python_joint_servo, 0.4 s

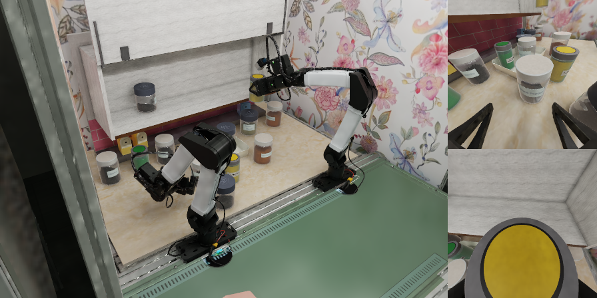R joints 16 77 65 -16 10 5, 417 -216 273, 88 8 -46, 9 -100 0, 68. L joints 24 77 20 -4 71 63, 252 244 90, 53 -80 -29, -84 -54 -5, 91. Camera -668 694 866, 69 -47 -54, -56 -83 0
right.servo_j([0.277, 1.350, 1.141, -0.277, 0.168, 0.085])
right.gripper.move(0.068)
left.servo_j([0.426, 1.342, 0.342, -0.074, 1.231, 1.097])
left.gripper.move(0.091)

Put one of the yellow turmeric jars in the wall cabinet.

right.servo_j([0.253, 1.377, 1.213, -0.285, 0.170, 0.083])
right.gripper.move(0.047)
left.servo_j([0.417, 1.393, 0.325, -0.121, 1.284, 1.179])
left.gripper.move(0.092)
